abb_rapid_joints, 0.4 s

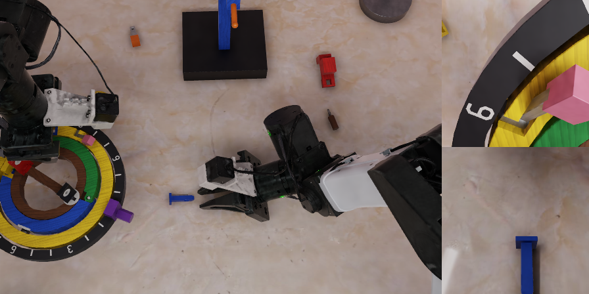R joints 34 117 45 22 -52 -42, 247 17 24, -10 88 -47, 99 11 -2, 22. L joints -11 97 81 -73 1 75, 302 245 144, 2 -3 -100, -100 -8 -2, 61. Camera -6 -1 845, 39 0 -92, 0 -100 0
T_ROB_R: MoveAbsJ [34.4,116.5,44.8,21.7,-52.3,-41.9], vmax, fine, tool0;
T_ROB_R: g_MoveTo 22.2;
T_ROB_L: MoveAbsJ [-10.8,96.5,81.1,-73.0,1.4,75.0], vmax, fine, tool0;
T_ROB_L: g_MoveTo 61.5;

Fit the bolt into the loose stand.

T_ROB_R: MoveAbsJ [36.6,119.2,46.8,25.6,-49.1,-38.4], vmax, fine, tool0;
T_ROB_R: g_MoveTo 22.3;
T_ROB_L: g_MoveTo 51.0;
